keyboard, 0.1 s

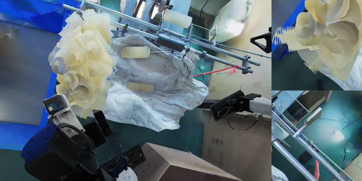R 566 465 229, -20 91 37, 87 -1 49, 92. L -61 449 -59, -18 90 40, 90 -1 43, 95. Camera 754, 20 98 5, 98 -20 0

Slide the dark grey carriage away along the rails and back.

R> a10 f5 s3 i1 q2 l1 x3
